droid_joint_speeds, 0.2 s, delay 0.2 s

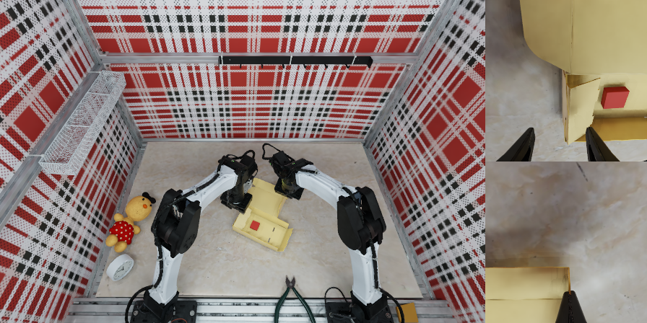R joints 29 123 97 -55 15 54, 411 -125 67, 26 -14 -95, -45 -89 1, 1. L joints -33 120 99 -69 3 -6, 332 82 80, -4 -4 -100, -45 -89 5, 51. Camera -96 57 911, 62 1 -78, 1 -100 0

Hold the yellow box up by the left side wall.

[0.00, 0.00, 0.00, 0.00, 0.00, 0.00, 1.00, -0.04, 0.05, -0.17, 0.21, -0.08, -0.04, 0.47]
